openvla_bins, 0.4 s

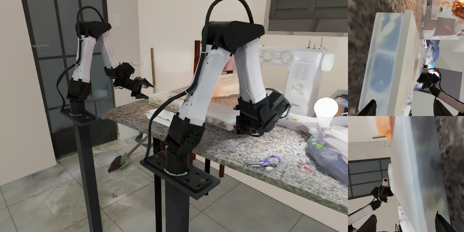R 240 6 934, -25 -8 97, 4 99 9, 61. L -126 -126 1272, 93 35 -13, 28 -88 -37, 60. Camera 391, 0 -94 -35

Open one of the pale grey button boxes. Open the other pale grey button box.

128 129 128 128 128 128 166 128 128 128 128 128 128 166
